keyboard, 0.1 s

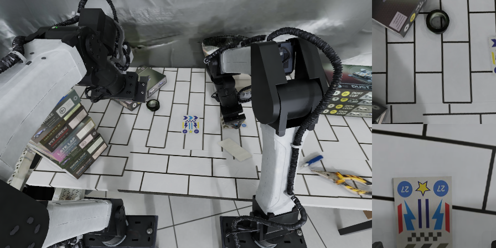R 167 530 446, 35 94 1, 6 -1 -100, 85. L -169 366 391, 5 88 48, 99 0 -10, 94. Camera 580, -1 79 62, 100 2 0

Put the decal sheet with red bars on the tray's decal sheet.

R> f3 w2 z7 L> x1
